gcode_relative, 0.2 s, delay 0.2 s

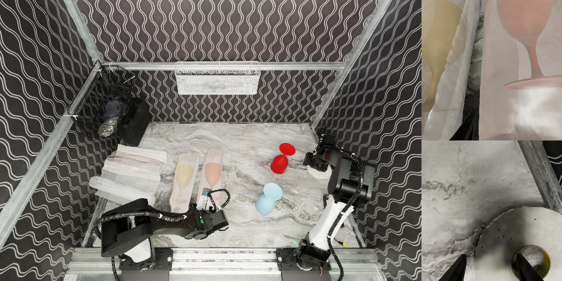R 433 -475 19, 35 -16 -92, -42 -91 0, 59. L 204 106 46, 75 9 -66, -11 -96 -26, 42. Camera -120 56 908, 63 0 -78, 0 -100 0

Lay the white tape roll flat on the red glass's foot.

T1 G91 G1 X0.2 Y-0.3 Z0.0 A0.0 B0.0 C0.0 S17.0
T2 G91 G1 X0.0 Y-0.3 Z0.9 A0.0 B0.0 C0.0 S0.0
